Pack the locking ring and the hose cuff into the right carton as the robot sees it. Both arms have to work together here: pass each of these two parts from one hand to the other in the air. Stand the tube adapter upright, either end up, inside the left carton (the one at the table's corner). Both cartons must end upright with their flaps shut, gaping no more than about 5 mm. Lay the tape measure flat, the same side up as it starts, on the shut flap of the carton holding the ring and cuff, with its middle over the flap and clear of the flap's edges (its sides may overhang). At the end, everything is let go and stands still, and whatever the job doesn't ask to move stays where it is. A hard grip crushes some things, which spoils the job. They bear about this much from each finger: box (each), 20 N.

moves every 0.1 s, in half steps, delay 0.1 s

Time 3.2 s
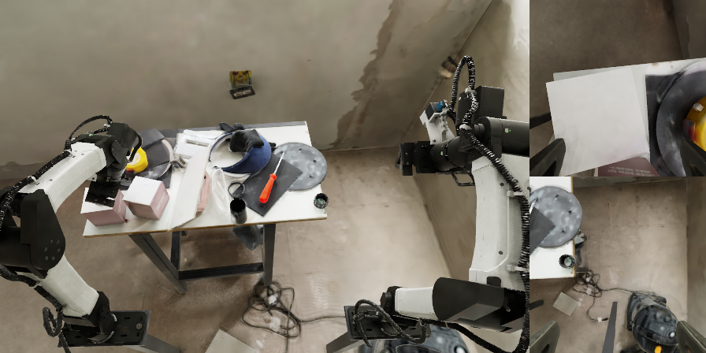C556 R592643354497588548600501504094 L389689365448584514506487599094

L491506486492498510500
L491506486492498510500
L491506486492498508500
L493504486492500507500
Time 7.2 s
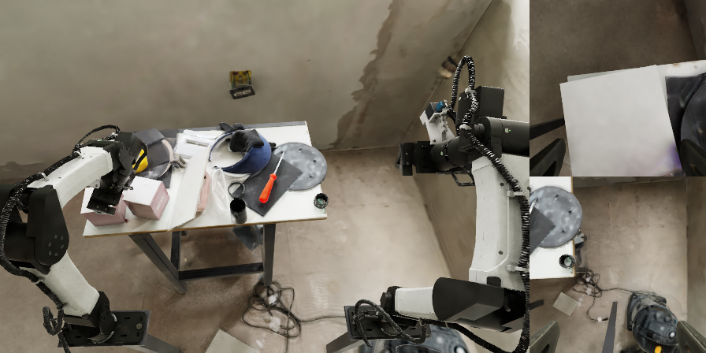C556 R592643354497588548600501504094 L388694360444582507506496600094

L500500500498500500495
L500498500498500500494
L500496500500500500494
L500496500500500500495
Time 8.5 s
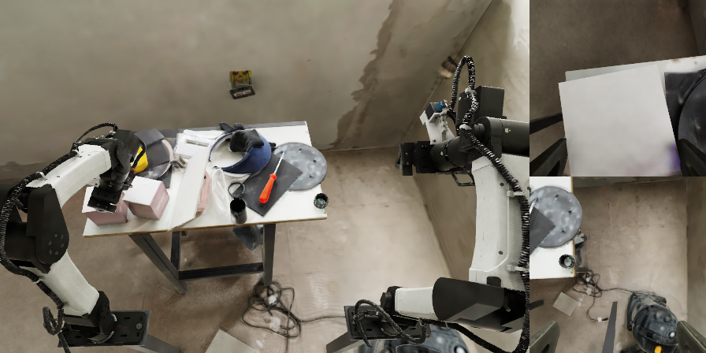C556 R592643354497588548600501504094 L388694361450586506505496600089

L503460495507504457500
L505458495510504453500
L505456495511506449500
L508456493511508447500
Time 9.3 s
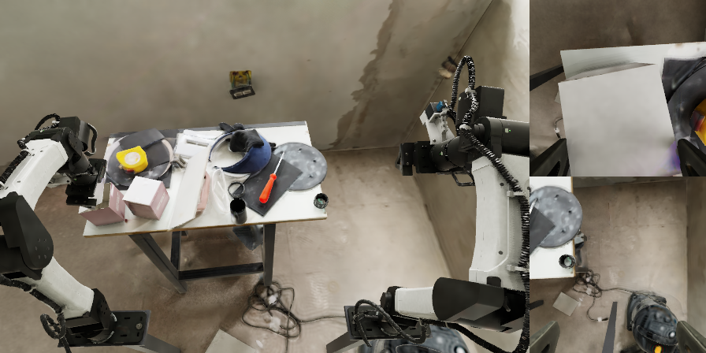C556 R592643354497588548600501504094 L384688361489599510498489599089

L521474496508510483500
L517474498508508490500
L515474499508506492500
L511474498508504493500
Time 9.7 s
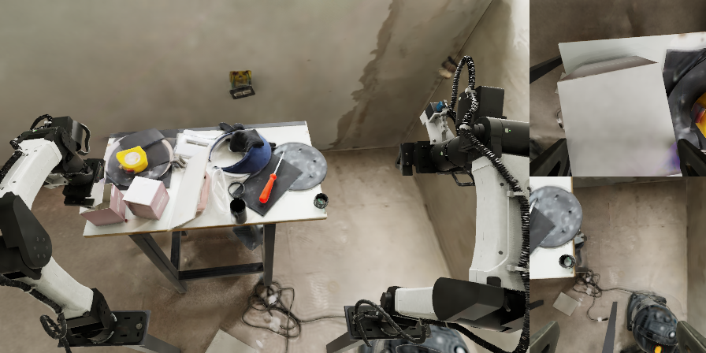C556 R592643354497588548600501504094 L386688360494599511500489599088

L508476500507504495500
L502482500507502497500
L500488502
L496496501
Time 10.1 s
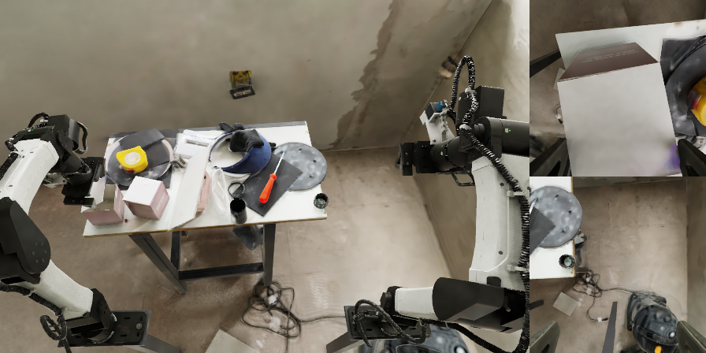C556 R592643354497588548600501504094 L388685360497599514502486599088

L495500503
L495500503
L498500502
L498502502
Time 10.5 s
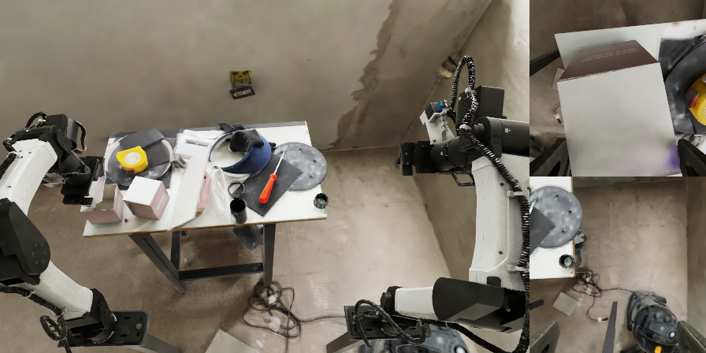C556 R592643354497588548600501504094 L387685360497599514501486599088

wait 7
L498502502500500502514
L498502502500500502506
hold
hold
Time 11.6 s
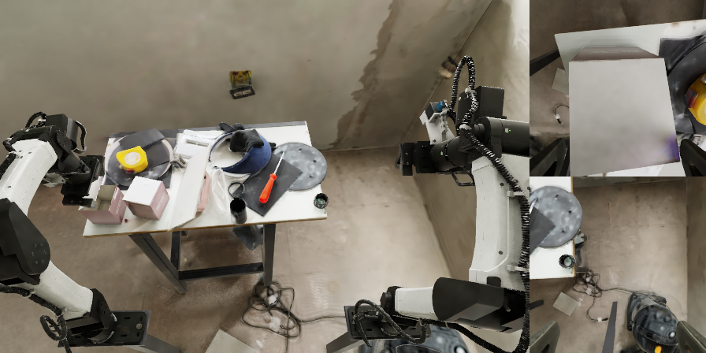C556 R592643354497588548600501504094 L387685360497599514501486599093

hold
hold
L490496498496514507500
L485488495495528515500
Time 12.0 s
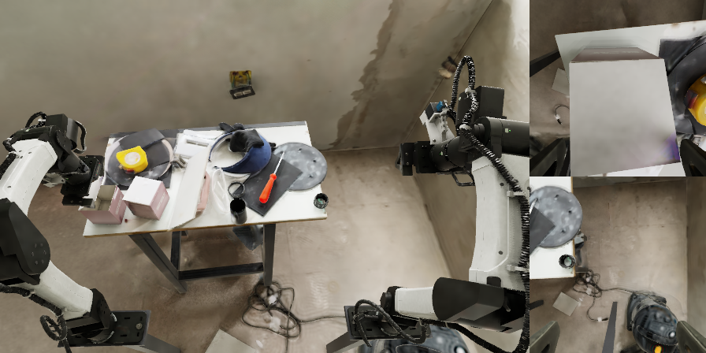C556 R592643354497588548600501504094 L387685360497599514502486599093

L480480498493540521500
L480478498491546525500
L489482495488548526500
L495488495486550526500
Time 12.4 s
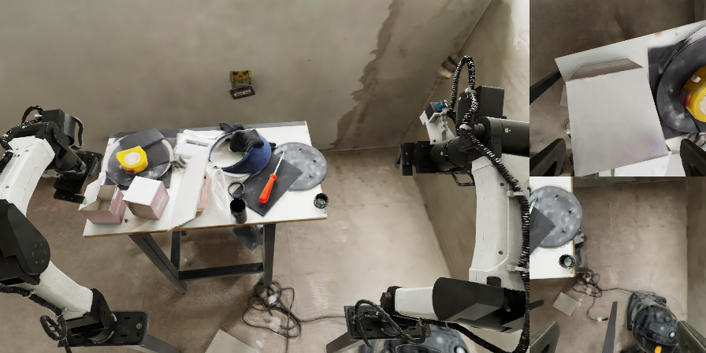C556 R592643354497588548600501504094 L383680362488598516521486597093

L503492495486552526500
L507492497486554526500
L508490500488554528500
L508488502488552528500
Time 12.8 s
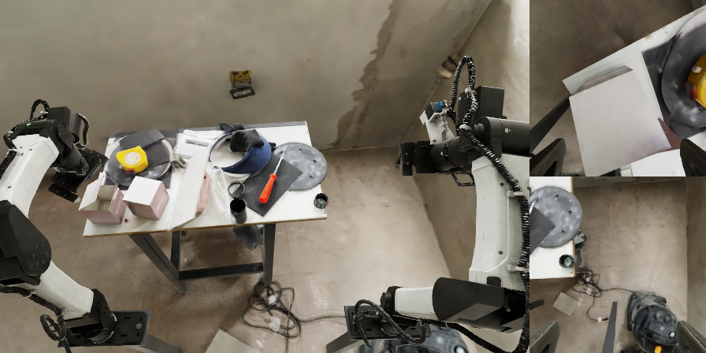C556 R592643354497588548600501504094 L383679362481597515541494591093

L510488500490552528500
L510490500494552529500
L511492496494552529500
L513498488494552529500
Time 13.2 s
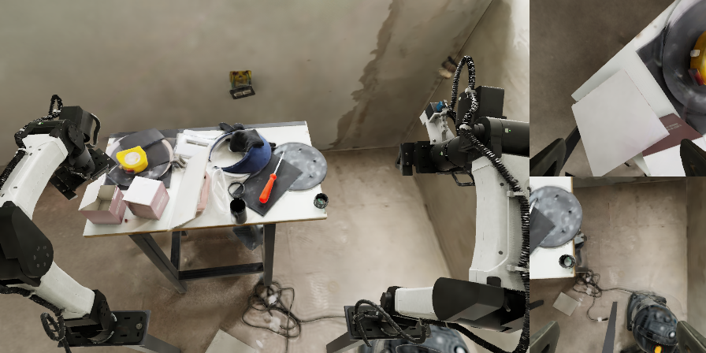C556 R592643354497588548600501504094 L385678362472595516565506576093

L506506493498554528500
L500512500500554529500
L490520506502554529500
L487524512502554529500
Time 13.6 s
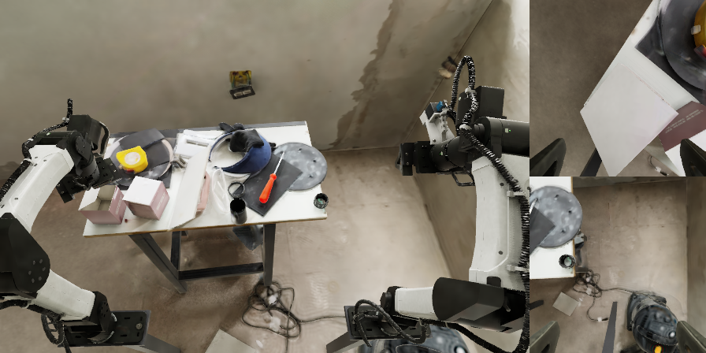C556 R592643354497588548600501504094 L386681359465591520580518557093

L483524513502552527500
L478520516503548525500
L476510515504538521500
L475504513502530517500
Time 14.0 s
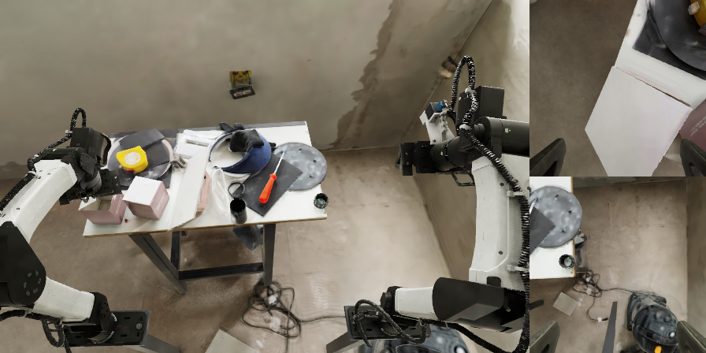C556 R592643354497588548600501504094 L384686359461589526589528537093

L477498509504518511500
L483496504505510507500
L489490502505506505500
L490486498503504503500
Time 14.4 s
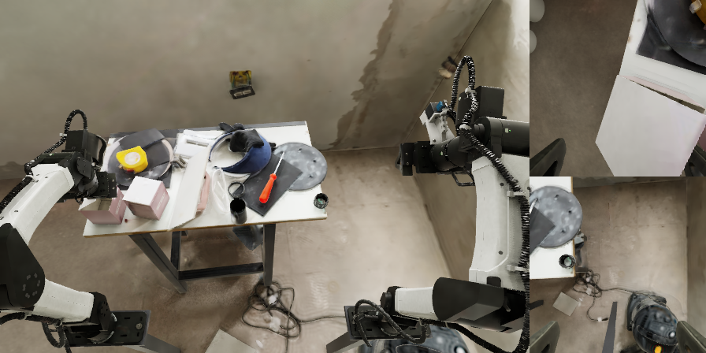C556 R592643354497588548600501504094 L381686359460587528590531531093

L486478497503504503500
L482470496
L484464497504506493500
L488458499506508483500
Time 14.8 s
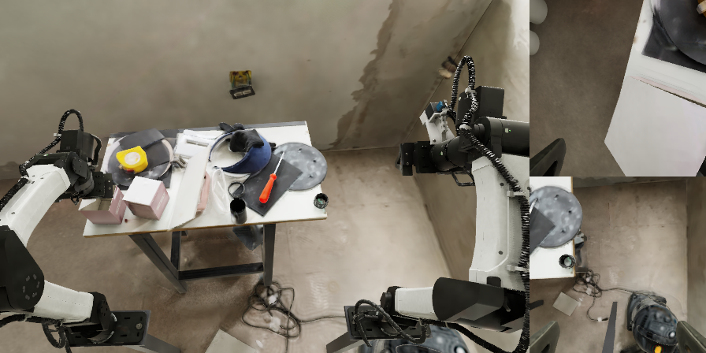C556 R592643354497588548600501504094 L379684359459587528590532530093

L484458497506508471500
L485462495508510463500
L479468493507512457500
L481474494508514455500
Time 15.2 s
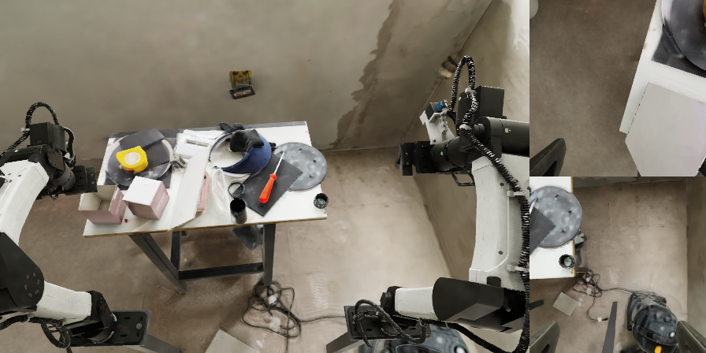C556 R592643354497588548600501504094 L370678358470590530592520534093

L478484497510514453500
L478498499508516453500
L477518501506516452500
L479526504506516454500
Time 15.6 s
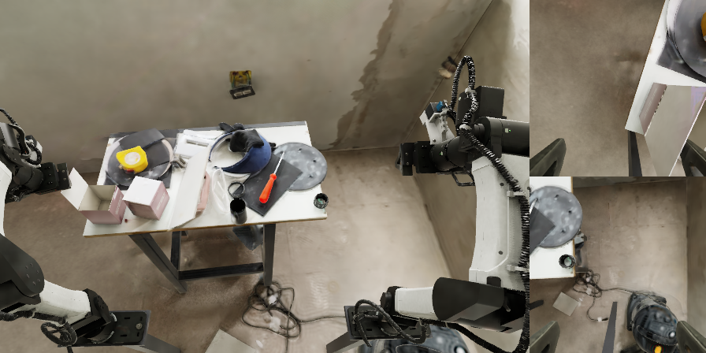C556 R592643354497588548600501504094 L360674355485593534594502535093

L489522506506512464500
L496516507506508475500
L526464512506508483500
L548416516505508487500
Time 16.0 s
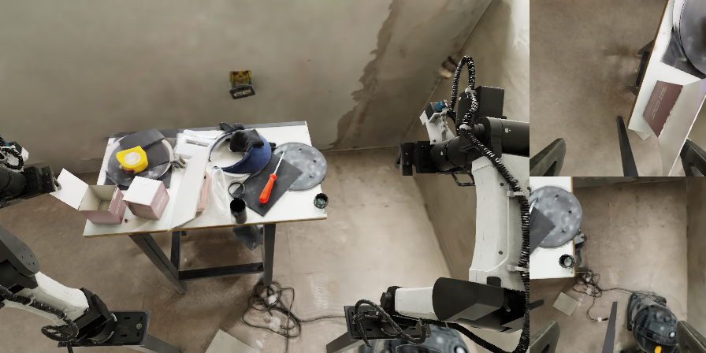C556 R592643354497588548600501504094 L356676354495594534593492535093

L573414520505512489500
L599442517501516488500
L617482507491518486500
L616490501492516488500
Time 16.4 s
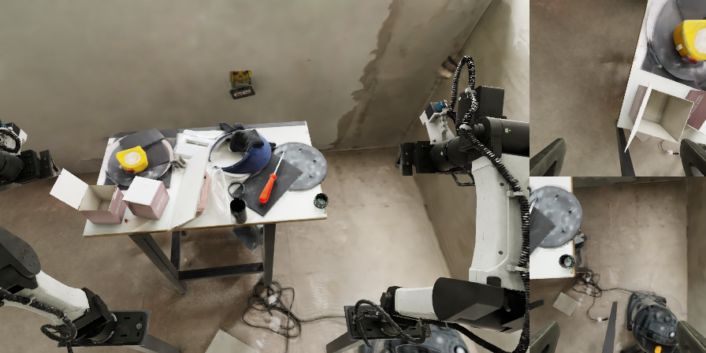C556 R592643354497588548600501504094 L365665358499593536596491527093

L608486503497516495500
L602486502498514498500
L574494498498508498500
L573506495495508497500
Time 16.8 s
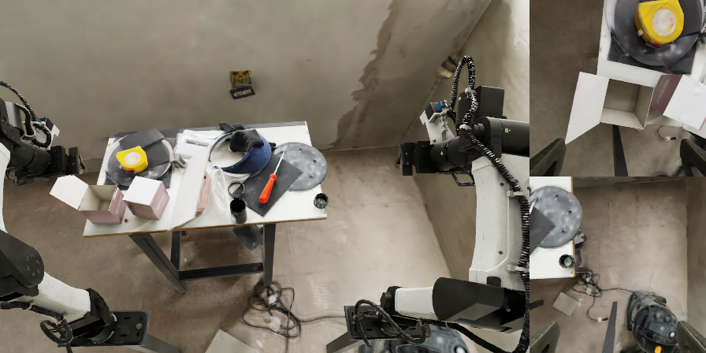C556 R592643354497588548600501504094 L381663361503593536598491517093

L579514495492510498500
L593516494492512498500
L578512490495510497500
L572510487496508499500
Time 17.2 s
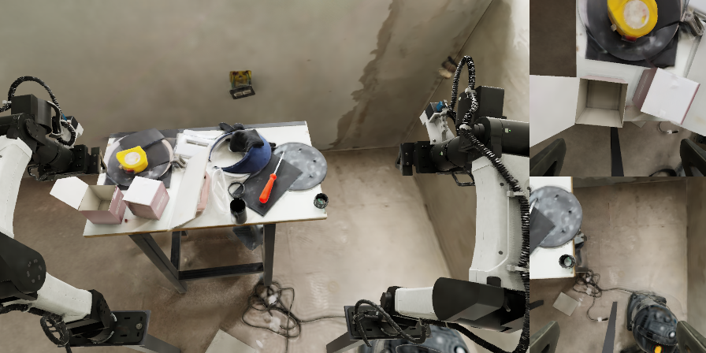C556 R592643354497588548600501504094 L394664362505594532599492508093

L574512488496508499500
L588516489496512501500
L572514491496510499500
L568516490498508500500
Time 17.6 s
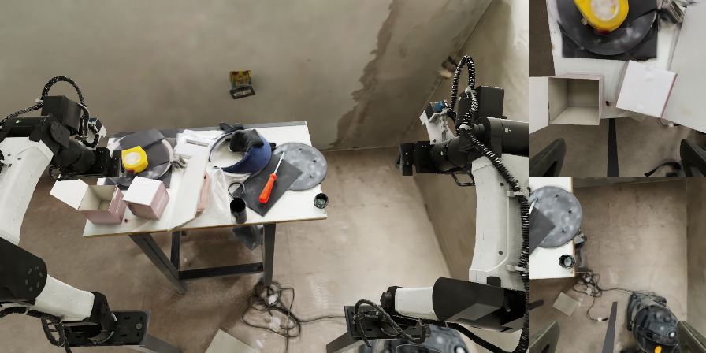C556 R592643354497588548600501504094 L406666361506595530600494501093

L572518491498508500500
L584522492498510502500
L570516497500508498500
L567518500500506498500
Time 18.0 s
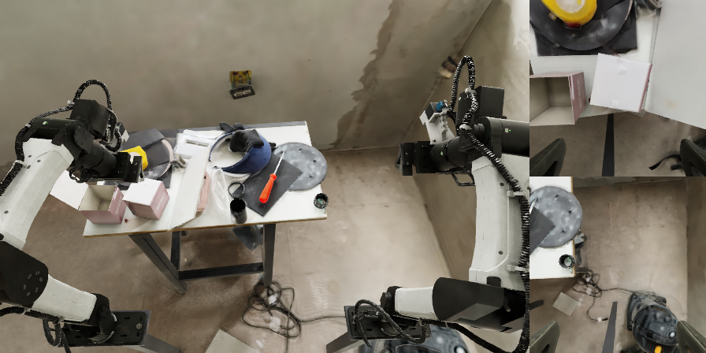C556 R592643354497588548600501504094 L417667359506596527600495493093

L571524501498508500500
L585528502498512502500
L573528504498510500500
L572532509496508501495
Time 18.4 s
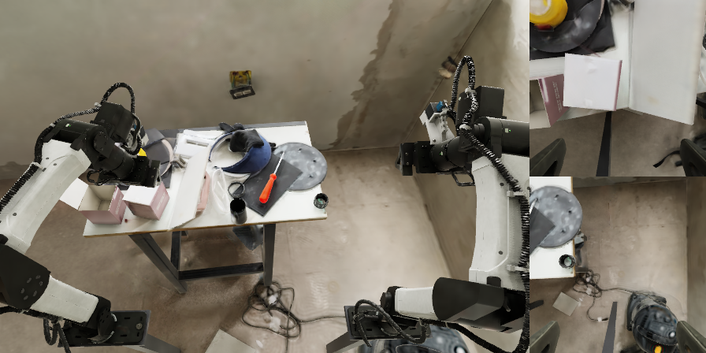C556 R592643354497588548600501504094 L428669358507596526599496486093

L576530510498508502495
L590532509498510502500
L577520511500508498500
L575514514502508498500
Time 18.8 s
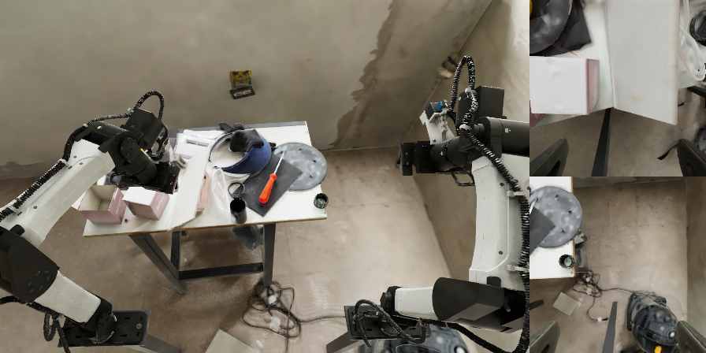C556 R592643354497588548600501504094 L439673356506597522598498479089

L579514515502508498500
L593520514500512500500
L580520509500510498500
L578522509498508500500
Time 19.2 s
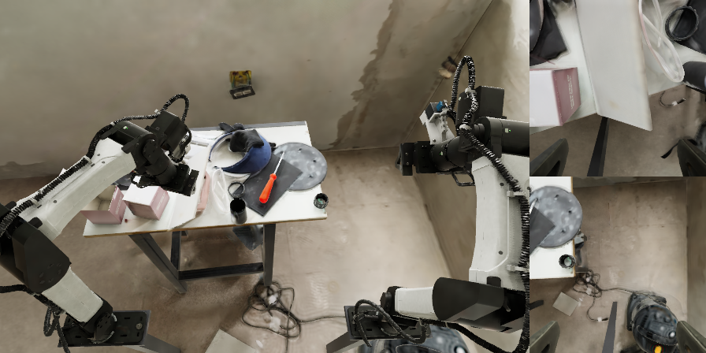C556 R592643354497588548600501504094 L450675357507597521596499472089

L578520507500508500500
L594522508500512500500
L576524498498510502500
L574530500496508501495
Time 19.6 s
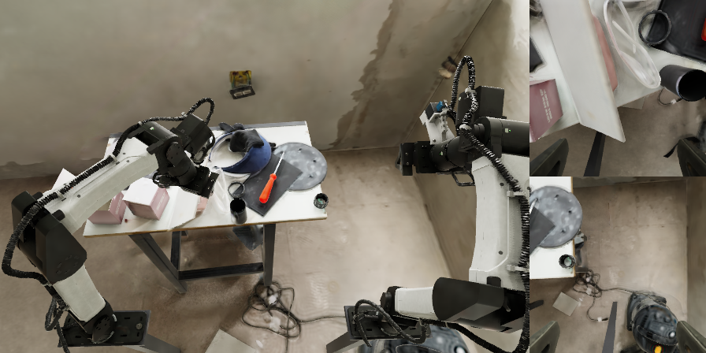C556 R592643354497588548600501504094 L462677357508597521594500465089

L575534502496508501495
L582540501496508501500
L571538495495508503500
L556542496
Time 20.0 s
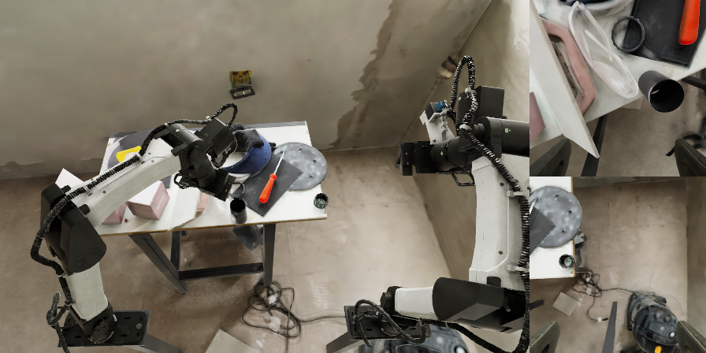C556 R592643354497588548600501504094 L472681358508598519592500460085

L547538500
L544540503
L546538504
L544534505
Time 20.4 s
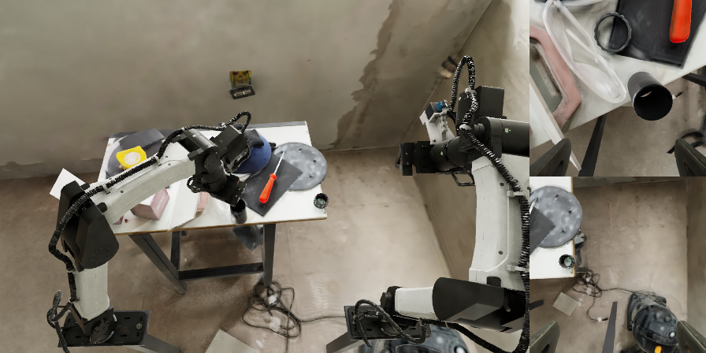C556 R592643354497588548600501504094 L477685357506598518592501460085

L538528506
L536526506
L534526505
L536528504
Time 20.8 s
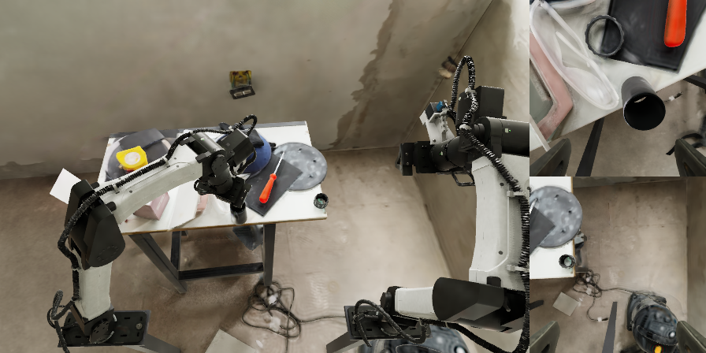C556 R592643354497588548600501504094 L479687357507598518592501460085

L536528504
L532526503
L526522504
L522518503
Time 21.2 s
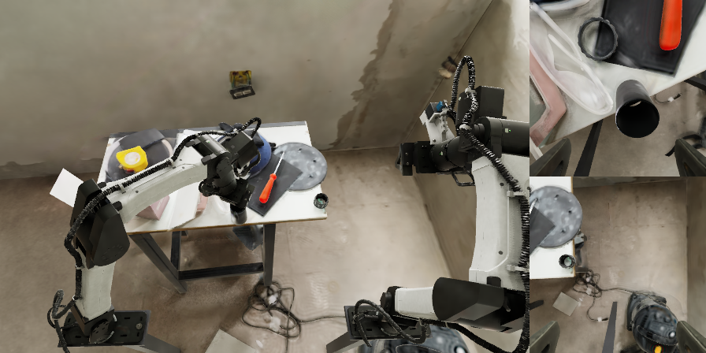C556 R592643354497588548600501504094 L481688358507598518592501460085

L520516502
L520516502
L520516502
L516516501
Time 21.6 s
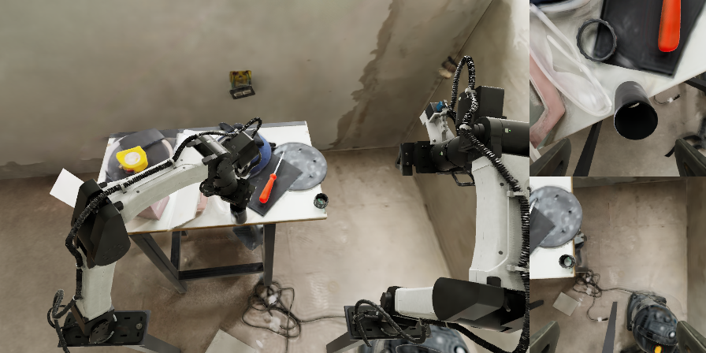C556 R592643354497588548600501504094 L482689358507598518592501461085

L510510500
L504504501
hold
hold
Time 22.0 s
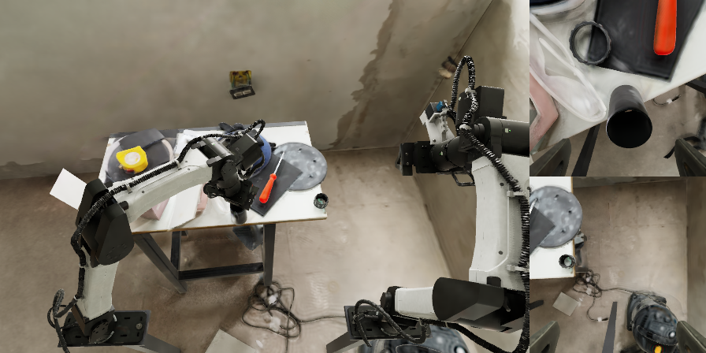C556 R592643354497588548600501504094 L484690358507598519592501461085

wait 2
L509510504503500497493
L520520511506498491493
L521542505504500493495
L513566495
